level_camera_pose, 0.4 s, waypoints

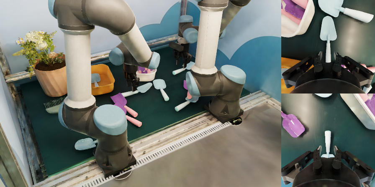R 255 772 1356, 1 100 1, -66 0 75, 46. L -50 772 1113, 0 100 0, 53 0 -85, 46. Camera 830, 0 59 80, 100 0 0
R564693589501600501434500575046 L488693528500600500553500415046

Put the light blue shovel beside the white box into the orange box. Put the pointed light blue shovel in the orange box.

R564701589500600500433500574006 L488702528500600500553500415006
